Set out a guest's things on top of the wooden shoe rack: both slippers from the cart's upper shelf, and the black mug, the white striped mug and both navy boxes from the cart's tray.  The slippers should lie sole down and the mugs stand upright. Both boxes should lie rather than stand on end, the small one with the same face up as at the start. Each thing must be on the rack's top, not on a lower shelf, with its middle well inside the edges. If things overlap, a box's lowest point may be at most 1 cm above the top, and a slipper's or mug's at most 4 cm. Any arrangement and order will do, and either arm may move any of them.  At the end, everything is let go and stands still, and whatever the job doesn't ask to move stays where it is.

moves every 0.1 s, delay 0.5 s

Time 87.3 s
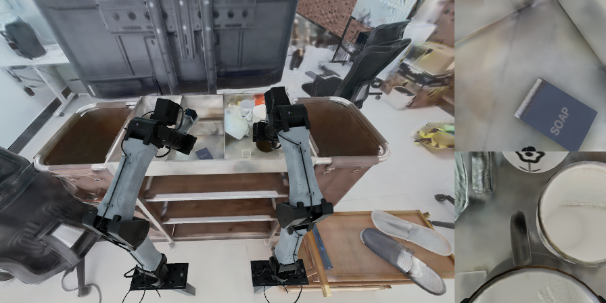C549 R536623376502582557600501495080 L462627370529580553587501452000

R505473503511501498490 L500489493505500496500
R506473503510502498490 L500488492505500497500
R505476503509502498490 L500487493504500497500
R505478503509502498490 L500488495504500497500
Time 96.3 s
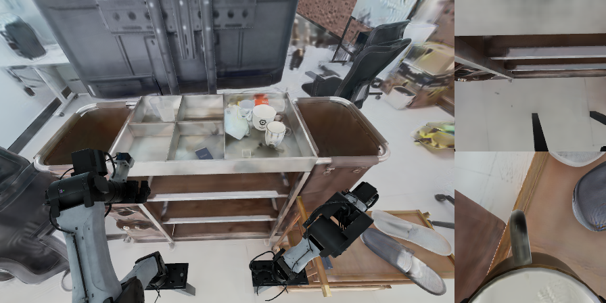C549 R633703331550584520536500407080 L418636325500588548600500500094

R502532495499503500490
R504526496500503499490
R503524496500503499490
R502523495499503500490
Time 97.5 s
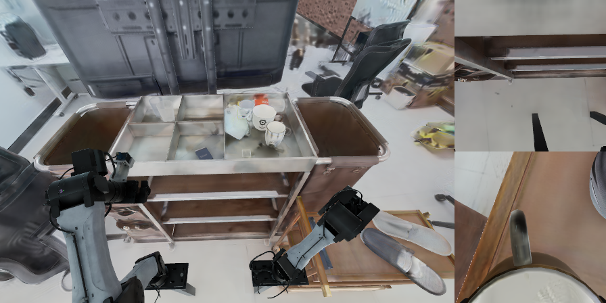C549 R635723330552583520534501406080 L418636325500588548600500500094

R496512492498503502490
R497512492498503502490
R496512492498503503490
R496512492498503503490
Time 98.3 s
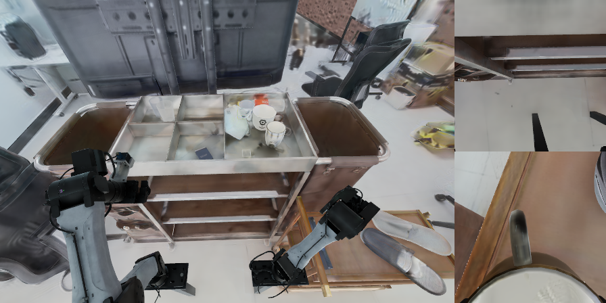C549 R635726331553582520534501406080 L418636325500588548600500500094

R495506497
R495505498
R495505498
R495505498
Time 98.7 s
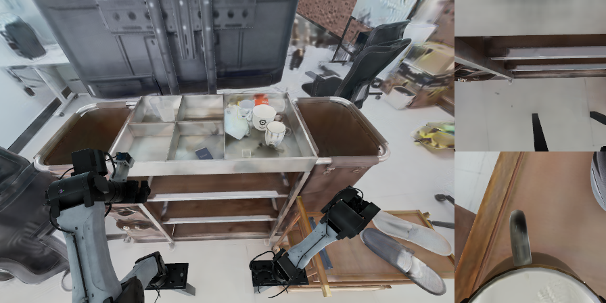C549 R636728329553583518532501405080 L418636325500588548600500500094

R495505498
R495505498
R495505498
R495505498
R495505498
R495505498
R496505498
R496504498
R496504498499500502516
R496505498499500502516
R496504498499500502514
R502496501
R509488506503499495500
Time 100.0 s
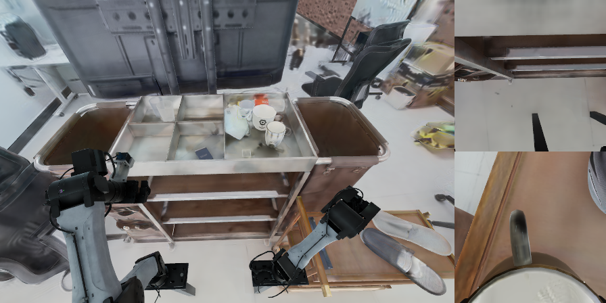C549 R636728329553583518531500405080 L418636325500588548600500500094

R510487507503499495500
R504472505503499495500
R498458503503499495500
R490441499502499496500
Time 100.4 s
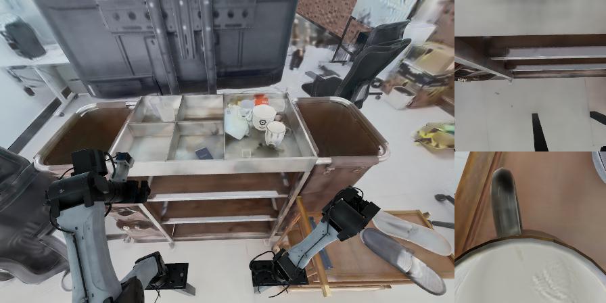C549 R632732327548586514531499405092 L418636325500588548600500500094

R482436495
R479438496499498501488
R478443498497497504488
R471446500495493506492
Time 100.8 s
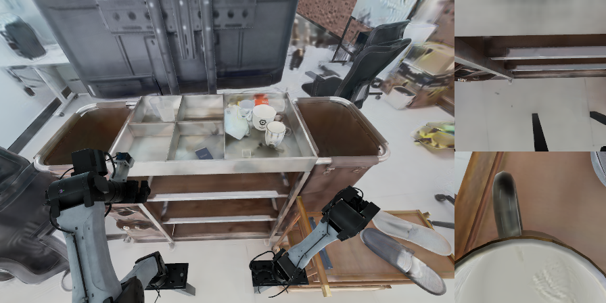C549 R633728327550585516531499405092 L418636325500588548600500500094

R466442504495489506500
R454441504495485505500
R448442504495483505500
R442446502495481505500
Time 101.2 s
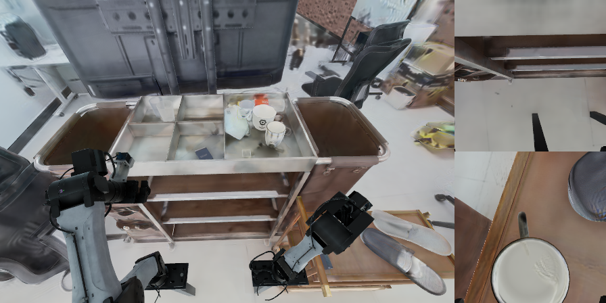C549 R630705327554582519532501405083 L418636325500588548600500500094

R441448500496481505500
R439450499497481505500
R438450498497481504500
R437452499498480504500
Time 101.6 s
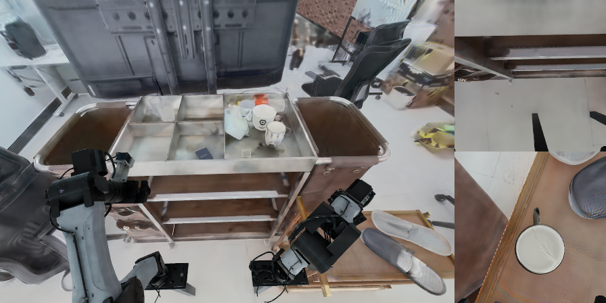C549 R620685329552582523542499409083 L418636325500588548600500500094

R436453499498480504500
R436454499499479503500
R435455499499478503500
R435456499500478503500
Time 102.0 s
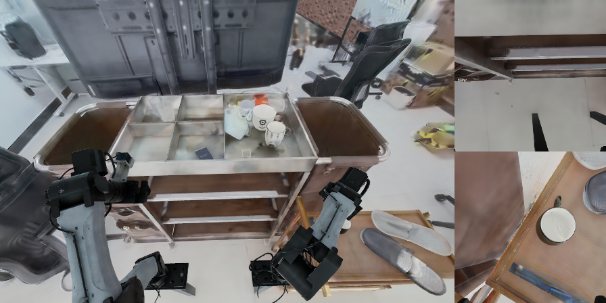C549 R604667331546583532558499418083 L418636325500588548600500500094

R436457500500478503500
R436458501501478504500
R437459501501478504500
R438463505500478504500
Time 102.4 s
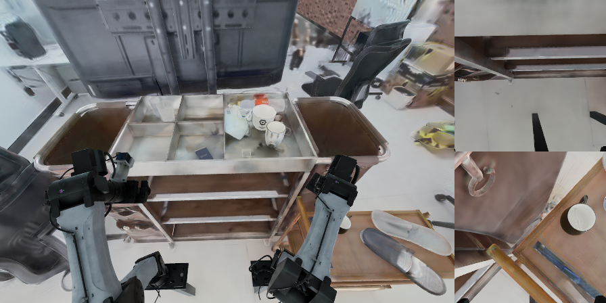C549 R585650333538582542575500433083 L418636325500588548600500500094

R439466508500478503500
R449473509499483502500
R459479509499487501500
R466484510499490500500
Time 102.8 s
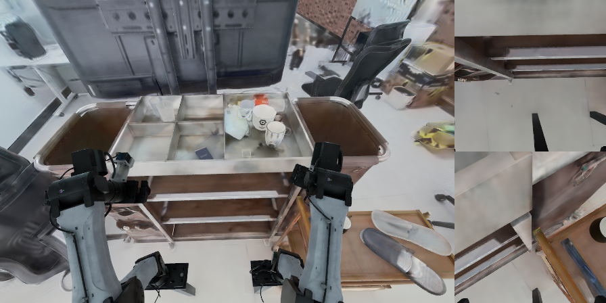C549 R563634336524580555590503457083 L418636325500588548600500500094

R476488506500493500500
R475488509501493500500
R472488512501493499500
R464486517502491499500
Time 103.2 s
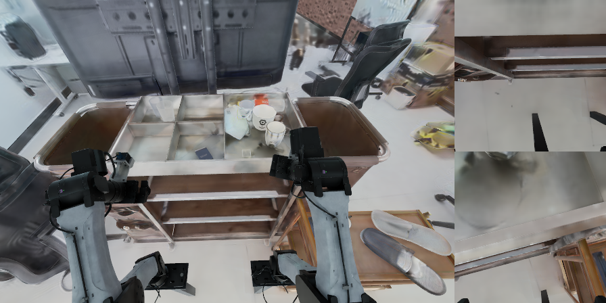C549 R544624341506580560598506481083 L418636325500588548600500500094

R472490514502493500500
R474494515501495500500
R472494517501495500500
R464493522501493500500
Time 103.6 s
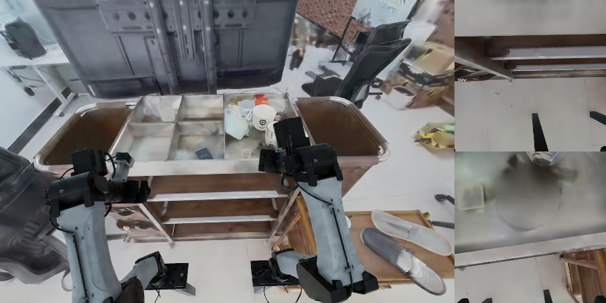C549 R534620344500580561599506492083 L418636325500588548600500500094

R471497518501495500500
R472500517500495499500
R470500517501495500500
R463498521502494500500
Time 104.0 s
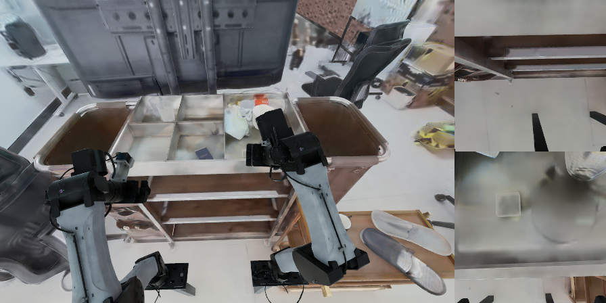C549 R524618349494579561600506501083 L418636325500588548600500500094

R470501517501495500500
R467499513502494500500
R464496508504493499500
R456493507505492500500
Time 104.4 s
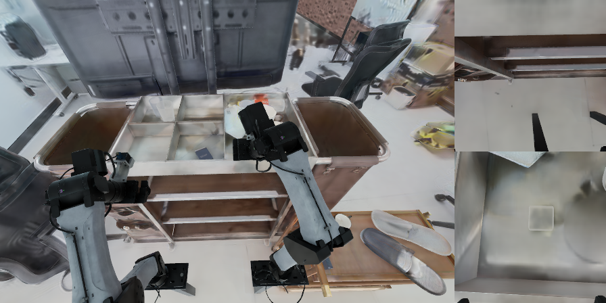C549 R513618355490580559599506509083 L418636325500588548600500500094

R466496506504494499500
R469495501505494499500
R471493496505494498500
R469488493507493499500
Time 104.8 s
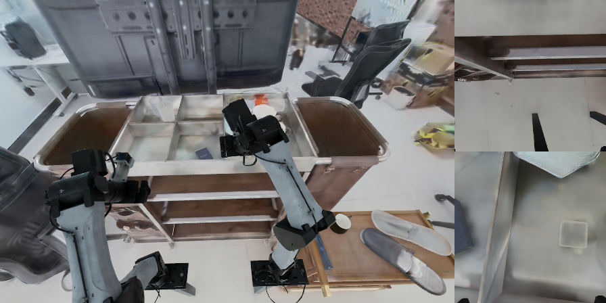C549 R502619359486580558598505516083 L418636325500588548600500500094

R472489494506495500500
R481495496504497499500
R485497502504498499500
R488499506504498499500
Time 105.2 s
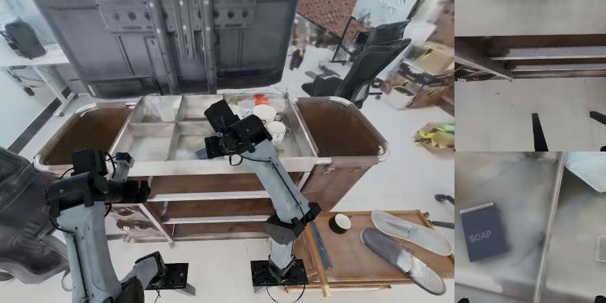C549 R490619358481578559597503526083 L418636325500588548600500500094

R488499508504498499500
R487498509504497499500
R485499509504496499500
R485498509505496500500
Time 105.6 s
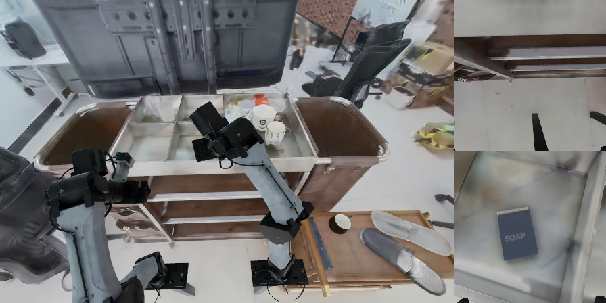C549 R482616356477575562595503532083 L418636325500588548600500500094

R486496508505496500500
R487496507505497500500
R490496505504498500500
R492497505503498500500
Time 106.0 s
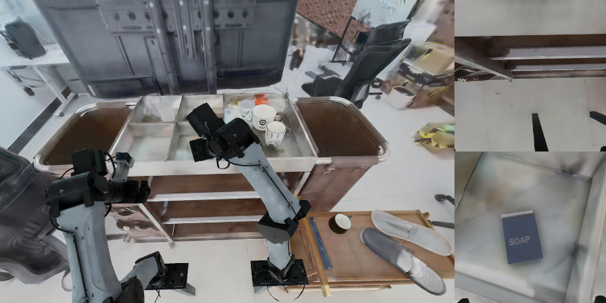C549 R480616357477575562594501534083 L418636325500588548600500500094

R494497504503499500500
R494496504503499500500
R494496504503499500500
R495497503
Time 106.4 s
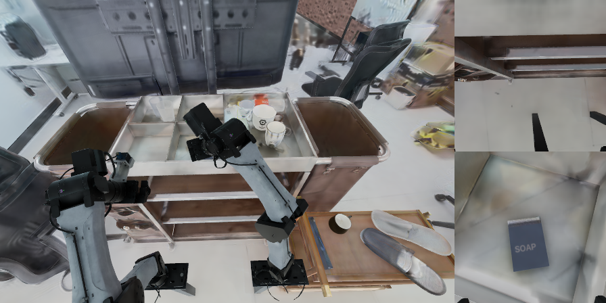C549 R478616358475574563593501536083 L418636325500588548600500500094

R497499502
hold
hold
hold
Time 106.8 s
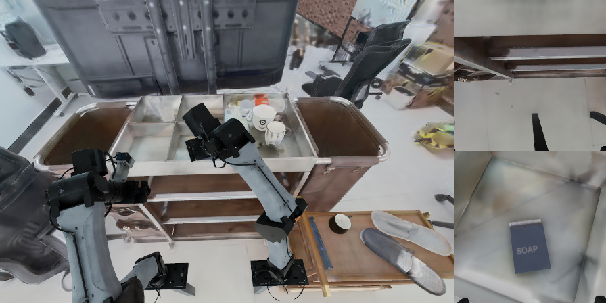C549 R477616359475573564593500537083 L418636325500588548600500500094

hold
hold
R495509512
R491516524
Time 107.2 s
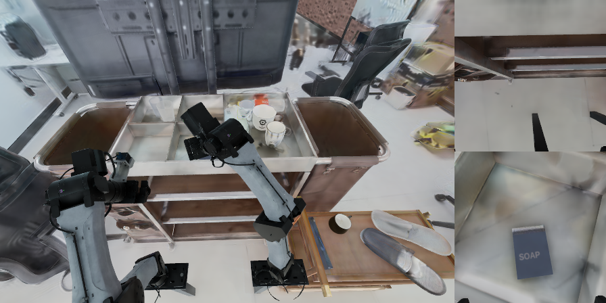C549 R476615359475572565593500537083 L418636325500588548600500500094

R491515523
R488519529
R487519532
R490513526
R487518526
R484520526500498503500
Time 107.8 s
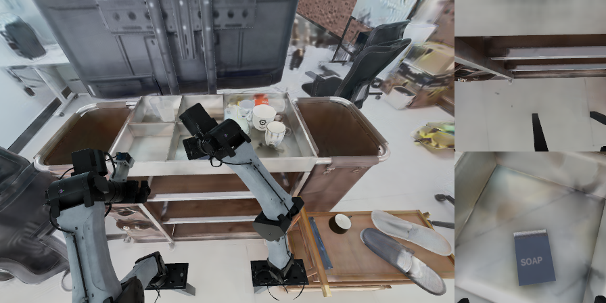C549 R474619363475572565593498537083 L418636325500588548600500500094

R481523530501498503500
R485519524500499503500
R487521525
R489523525499499502500
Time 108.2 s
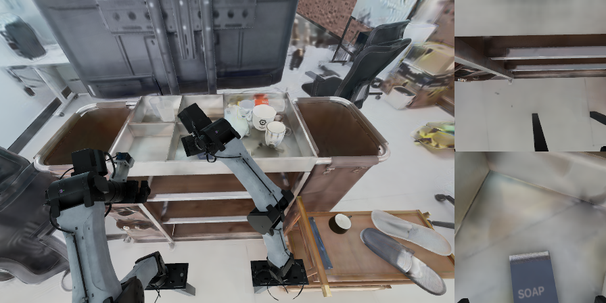C549 R470625371477573565593497537083 L418636325500588548600500500094

R493525521498499502500
R494527516497499501500
R500524510496499501500
R503517508497499502500
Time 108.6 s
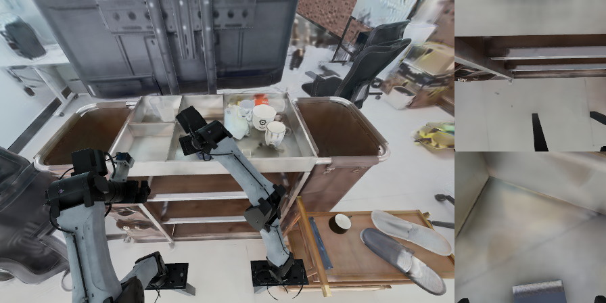C549 R465632378476572565593498537083 L418636325500588548600500500094

R505512505497500502500
R506508500497500502500
R504502495497499502500
R505501492496499502500
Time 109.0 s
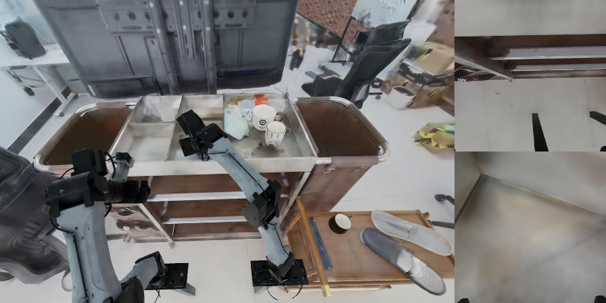C549 R464640382477574563593497538083 L418636325500588548600500500094

R507504487494499500500
R510507484492500499500
R510507484492500499500
R510508486493500499500
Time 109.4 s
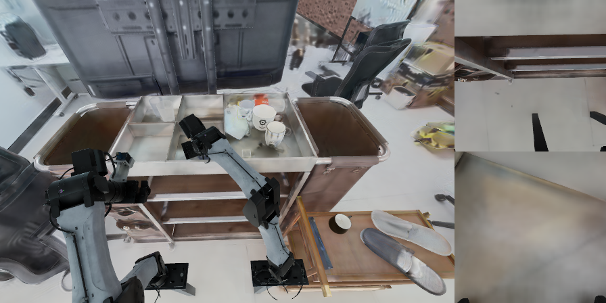C549 R465646384477576561593498537083 L418636325500588548600500500094

R510507486493500499500
R510506487493500498500
R509506488493499498460
R509506488493499498460
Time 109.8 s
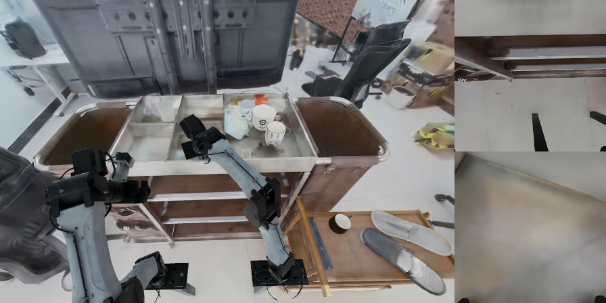C549 R465646383477576561593498537083 L418636325500588548600500500094

R510506489494500498460
R510506490494500497460
R510506490494500497460
R510506490494500497460
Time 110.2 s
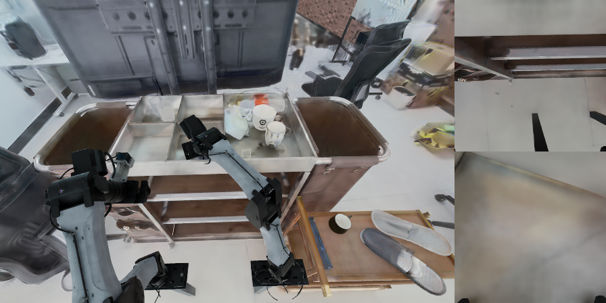C549 R465646383476576560593500537065 L418636325500588548600500500094

R508493492495500498490
R505480497496500498490
R502463501502500501490
R500455505508500504490
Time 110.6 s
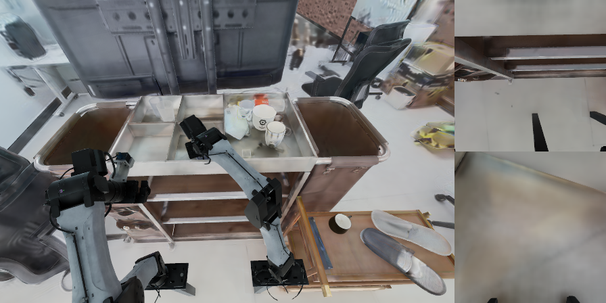C549 R465646382476577559593500537046 L418636325500588548600500500094

R502451502513500504490
R501443504519500506490
R499444507521501507490
R498443508523501508490
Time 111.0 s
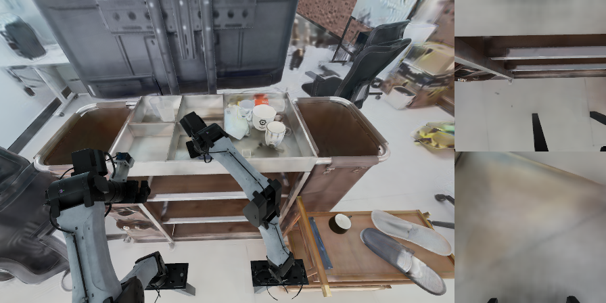C549 R466639381476578558593501538046 L418636325500588548600500500094

R500446500520502508490
R502452493516502508490
R504460491512502507490
R504468492509503506490
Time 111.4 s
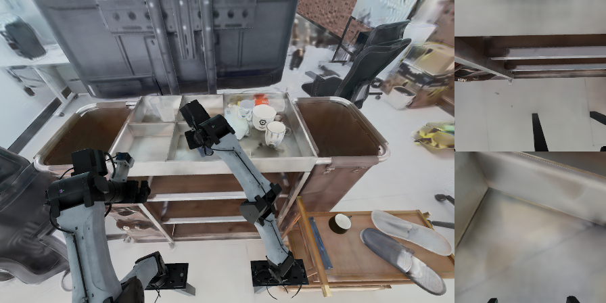C549 R468627380473571565592500538046 L418636325500588548600500500094

R503474495508503505490
R502478495507503505490
R503480494506502505490
R503477494506503505490
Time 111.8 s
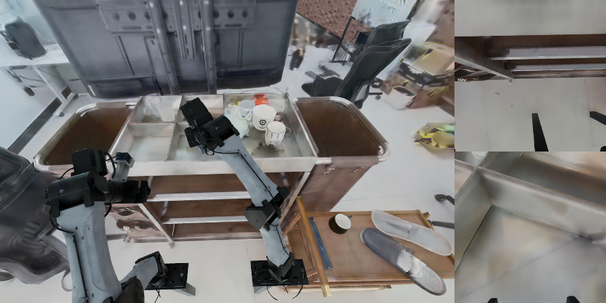C549 R469618378472564572592498538046 L418636325500588548600500500094

R503475494507503506490
R502476495507503506490
R501478497506502506490
R501478499506502506490
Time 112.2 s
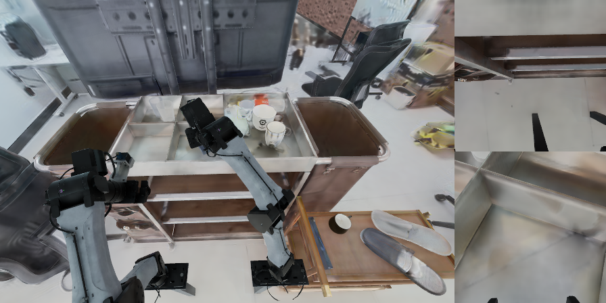C549 R471617375473564572593497538046 L418636325500588548600500500094

R499480501506502506490
R499480501506502506490
R499479501507502506490
R499480501506501506490
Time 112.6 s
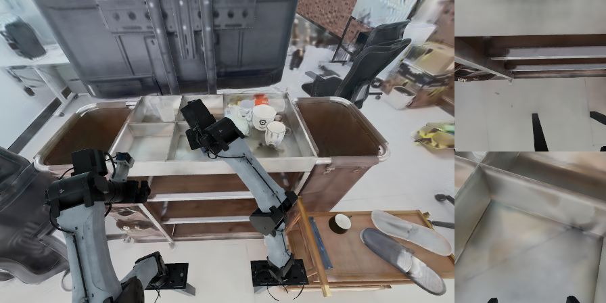C549 R471616373473563573593497537046 L418636325500588548600500500094

R499482501506501505490
R499488502504501503490
R498495503
R498501502
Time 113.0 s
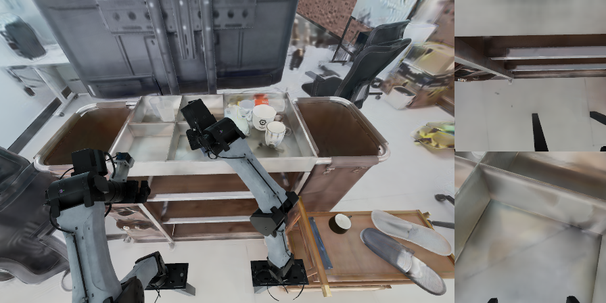C549 R472616373474563573593497536046 L418636325500588548600500500094

R498505502
R498506502
R498507501
R499507501
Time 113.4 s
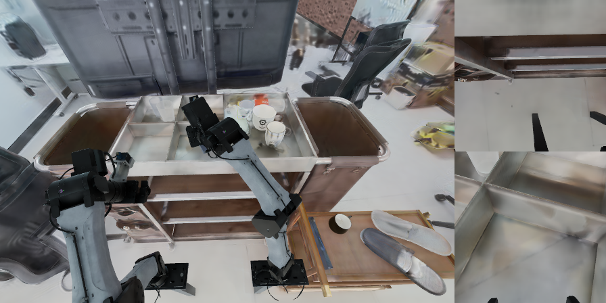C549 R472610373471557577594500535046 L418636325500588548600500500094

R498507501
R499507501
R499507501
R499507501
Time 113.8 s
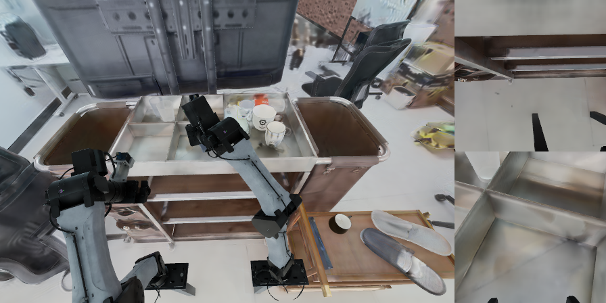C549 R472609373471557577594500535046 L418636325500588548600500500094

R499505501
R499503501
R499503501
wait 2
R501498499
R501498499
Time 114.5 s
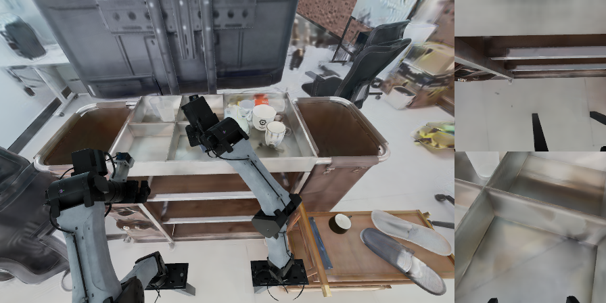C549 R472610373472557577594500535046 L418636325500588548600500500094

R515498493498502500490
R528498487497504500490
R540498481496506499490
R539492480497506501490
R544486481499507502490
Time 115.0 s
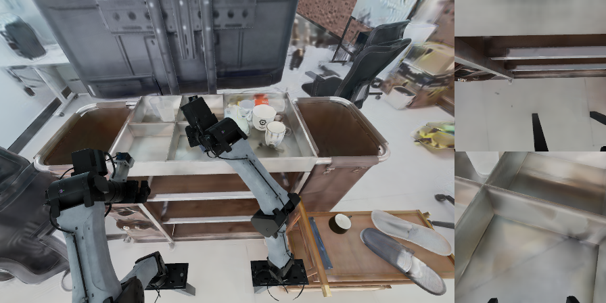C549 R471611374472558576594499535046 L418636325500588548600500500094

R546490483498508502490
R550497483496508501490
R540498486496507501490
R539498484496506502490
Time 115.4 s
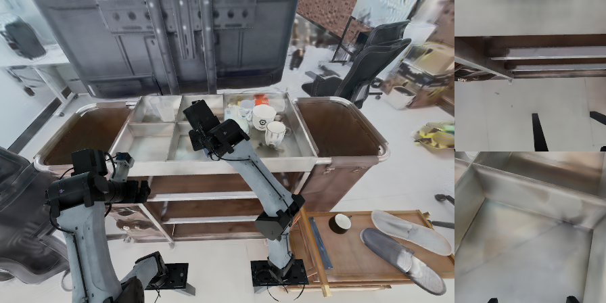C549 R478614370476563574595498532046 L418636325500588548600500500094

R540499482496506502490
R546501480495507502490
R538498482497506502490
R537497481498506503490
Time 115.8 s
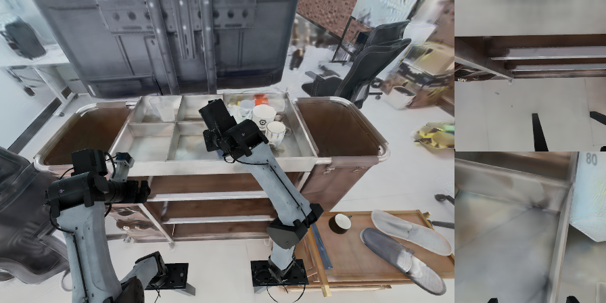C549 R491612366483565574597498524046 L418636325500588548600500500094

R538500480497506503490
R544502480496508502490
R535500482497506502490
R533501480498506502490
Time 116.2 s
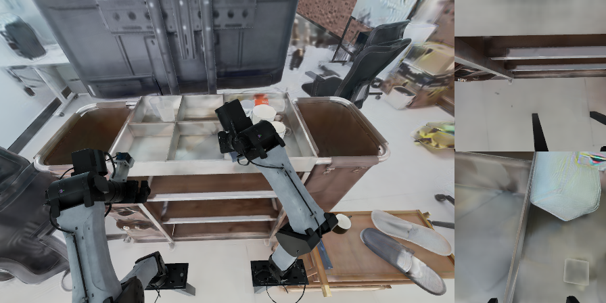C549 R504613363488568572599499517046 L418636325500588548600500500094

R535504478498506502490
R542505477497508502490
R533501480498506502490
R531502479499505501490
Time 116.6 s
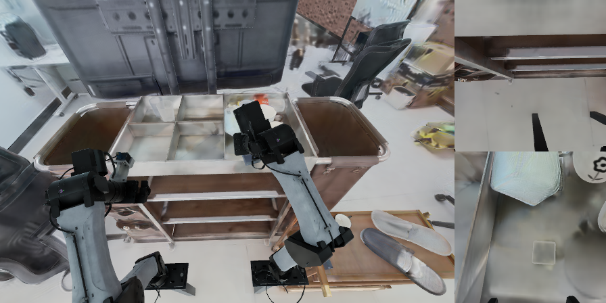C549 R516613359494570572600500508046 L418636325500588548600500500094

R532507478498506500490
R537510475497507500490
R530505479499506500490
R528506479499506500490
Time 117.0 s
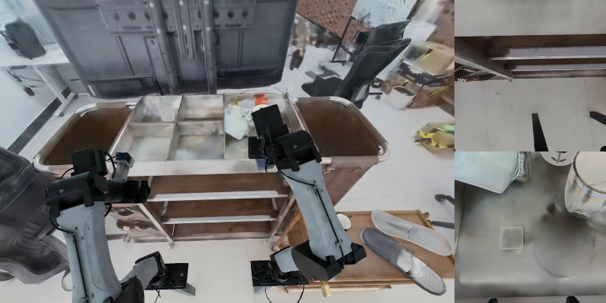C549 R528614355500571570600502498046 L418636325500588548600500500094

R530510479499507500490
R535513477498509500490
R528509481499506500490
R525509483500506500490
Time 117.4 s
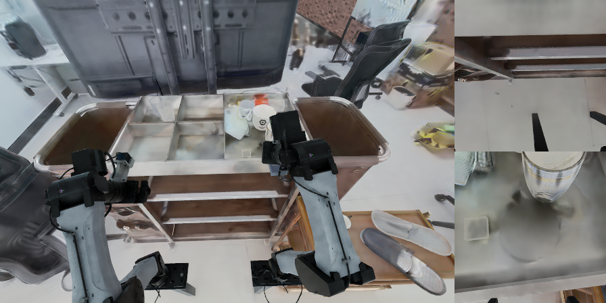C549 R540616349507573568599501488046 L418636325500588548600500500094

R527513484499507500490
R533518484499509500490
R525511489501506500490
R524511492502506500490
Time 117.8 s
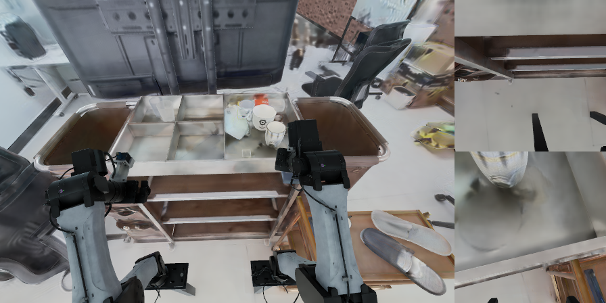C549 R551620343516574565597500476046 L418636325500588548600500500094

R525513495502506500490
R531518494501508500490
R524513496502506500490
R524513498502505500490
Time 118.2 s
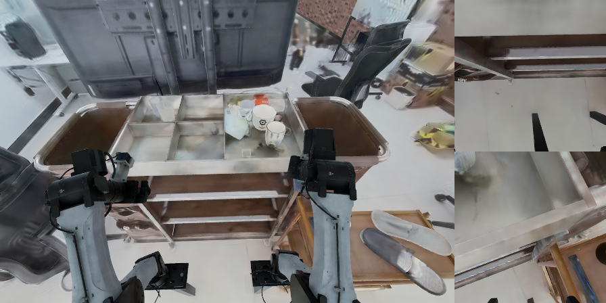C549 R562626337525577559593498464046 L418636325500588548600500500094

R526513498503506500490
R532518496503507500490
R525513498503505500490
R524513498503504499490
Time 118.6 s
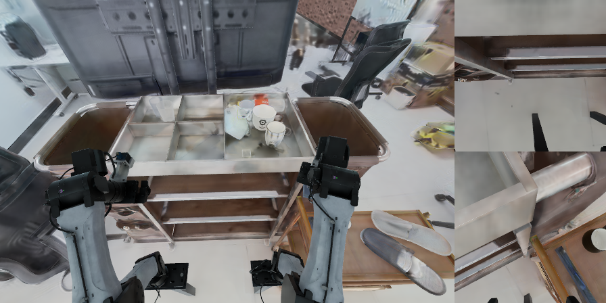C549 R572633335530579553588497453046 L418636325500588548600500500094

R526513498504504499490
R531520496503506500490
R526515497503505500490
R525515499503503499490
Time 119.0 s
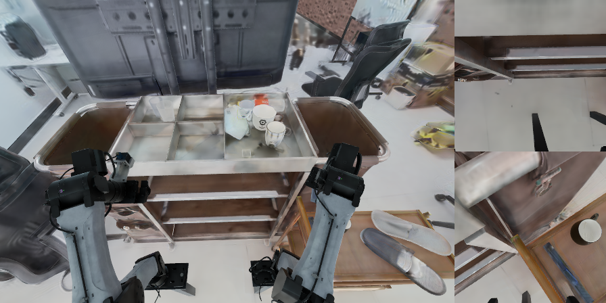C549 R582640332535581547583497444046 L418636325500588548600500500094

R528517498503503499490
R533522494503505500490
R526517496503504499490
R525516497503503499490
